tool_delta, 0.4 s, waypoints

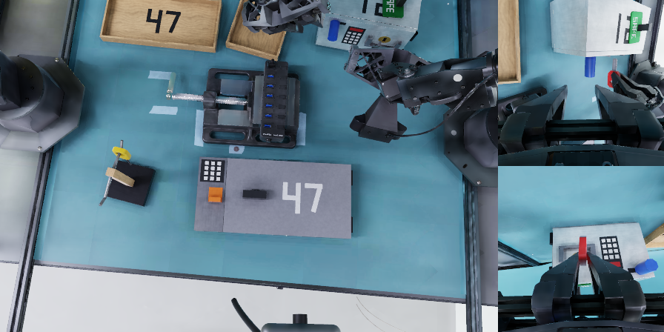R 257 694 349, 8 79 61, -98 -5 20, 7. L 115 647 394, 62 78 10, 78 -61 -12, 35. Camera 790, 1 98 20, 100 -1 0

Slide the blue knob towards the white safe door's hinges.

R503491510505498497493 L501510489497500501498
